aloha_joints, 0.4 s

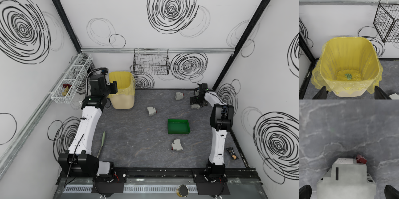R joints -5 135 112 -47 0 0, 538 -347 39, 35 -2 -94, -8 -100 0, 93. L joints 0 80 86 -28 -1 0, 434 302 377, 93 -1 -37, -1 -100 0, 59. Camera -130 64 888, 65 0 -76, 0 -100 0
[-0.007, 1.389, 1.499, -0.487, -0.010, 0.001, 0.63, -0.086, 2.355, 1.957, -0.817, -0.007, 0.005, 1.00]

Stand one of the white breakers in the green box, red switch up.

[-0.007, 1.394, 1.500, -0.490, -0.010, -0.002, 0.62, -0.086, 2.382, 1.932, -0.769, -0.004, 0.013, 1.00]
